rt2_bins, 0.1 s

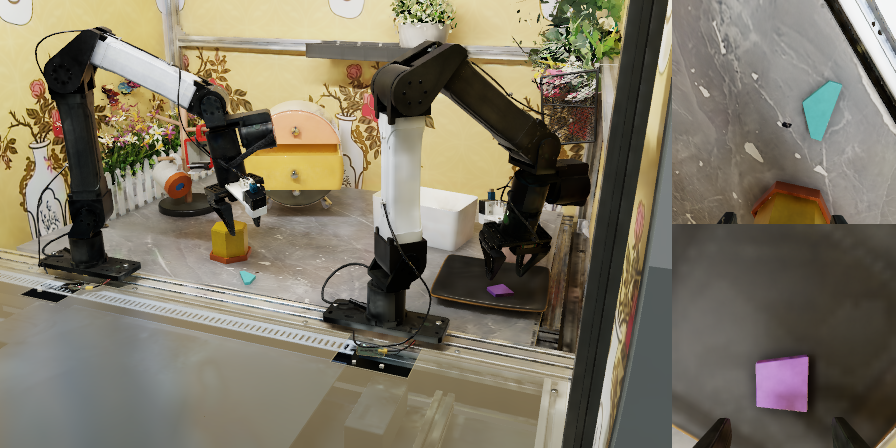R 187 -470 61, 19 16 -97, 61 -79 -1, 58. L 132 29 101, 7 -16 -98, -79 59 -16, 48. Camera -887 -568 528, 87 34 -34, 37 -93 0

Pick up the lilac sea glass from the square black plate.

0 128 128 128 128 128 128 99 126 126 125 131 129 124 124
